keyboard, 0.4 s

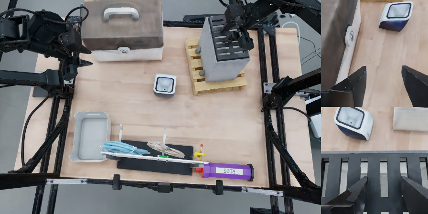R 221 691 452, -55 84 -6, -11 0 99, 36. L -247 688 365, 63 77 12, 19 1 -98, 40. Camera 942, 0 96 27, 100 0 0

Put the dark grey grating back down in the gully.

R> f7 x36
